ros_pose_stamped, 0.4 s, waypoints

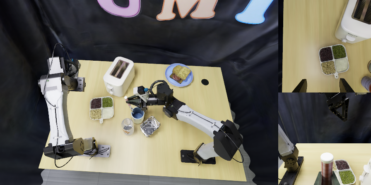R 214 106 300, -5 99 -11, 100 4 -2, 12. L 279 359 320, 48 0 -88, -1 -100 0, 49. Camera -100 44 1002, 46 1 -89, 6 -100 1
right_pose: {position: {x: 0.2141, y: 0.1062, z: 0.2998}, orientation: {x: -0.520, y: -0.534, z: -0.456, w: 0.487}}
right_gripper: {position: 0.0125}
left_pose: {position: {x: 0.2792, y: 0.3587, z: 0.3203}, orientation: {x: -0.969, y: 0.004, z: -0.247, w: 0.001}}
left_gripper: {position: 0.0494}

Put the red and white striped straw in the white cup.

right_pose: {position: {x: 0.2263, y: 0.1029, z: 0.2918}, orientation: {x: -0.530, y: -0.518, z: -0.467, w: 0.482}}
right_gripper: {position: 0.0063}
left_pose: {position: {x: 0.2801, y: 0.3584, z: 0.3206}, orientation: {x: -0.969, y: 0.003, z: -0.247, w: 0.005}}
left_gripper: {position: 0.0497}
